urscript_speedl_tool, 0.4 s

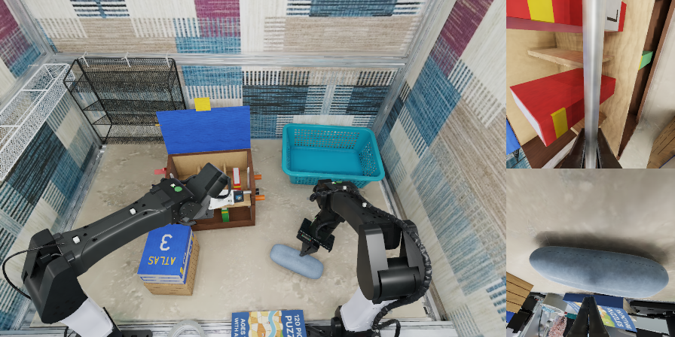R 148 810 336, -38 89 -26, 84 21 -50, 0. L -144 691 457, -7 76 64, 8 65 -76, 10. Camera 876, 0 78 63, 100 0 0

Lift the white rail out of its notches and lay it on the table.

speedl(in_tool([0.000, 0.000, 0.000, 0.00, 0.01, 0.00]), a=5) # right
rq_move(255) # right
speedl(in_tool([0.001, 0.040, -0.026, 0.01, -0.01, 0.01]), a=5) # left
rq_move(255) # left
